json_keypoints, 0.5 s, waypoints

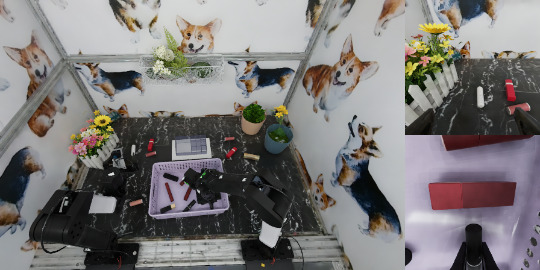R 210 -89 20, 16 -10 -98, 14 -98 12, 17. L 373 314 140, 98 18 -13, 17 -98 -9, 93. Camera -129 -44 889, 64 -2 -77, -3 -100 0
{"right": {"points": [191.7, -77.3, 137.6, 207.8, -70.6, 17.4, 212.9, -107.0, 21.8]}, "left": {"points": [256.2, 293.0, 155.8, 382.6, 258.8, 135.3, 364.1, 369.4, 145.2]}}

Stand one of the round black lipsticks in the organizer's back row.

{"right": {"points": [191.6, -77.2, 162.0, 207.3, -74.9, 42.3, 210.9, -102.3, 45.5]}, "left": {"points": [248.2, 265.8, 161.5, 370.0, 250.1, 146.6, 363.3, 309.8, 151.1]}}
